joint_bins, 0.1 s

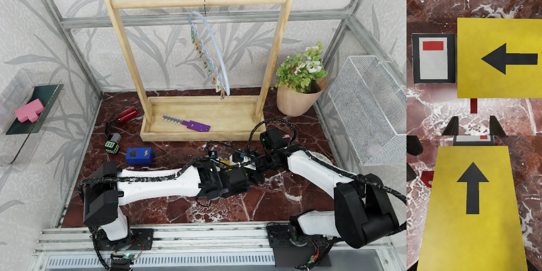R joints 19 75 38 -32 -41 -61, 211 -116 91, 5 71 -70, 100 -5 2, 73. L joints -75 99 77 -60 -23 -72, 149 -16 119, 41 -4 -91, -4 -100 2, 28. Camera -145 2 867, 56 1 -83, -2 -100 -3

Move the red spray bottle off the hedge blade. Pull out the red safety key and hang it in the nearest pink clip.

128 128 128 128 128 128 86 129 128 126 131 128 129 76
